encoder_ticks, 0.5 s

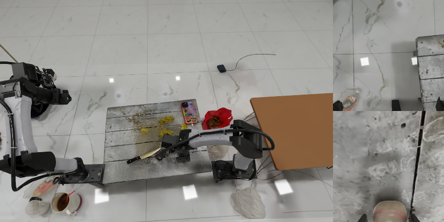R joints 75 101 61 -51 1 -20, 78 -119 26, 0 -1 -100, 100 9 0, 40. L joints 13 78 98 -84 6 12, 278 446 303, 46 0 -89, 0 -100 0, 92. Camera -182 -33 956, 51 -1 -86, -3 -100 0
2896,3195,2740,1464,2056,1818,40,2194,2936,3164,1094,2120,2184,92

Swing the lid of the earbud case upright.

2896,3195,2741,1464,2056,1818,30,2194,2936,3164,1094,2120,2184,92
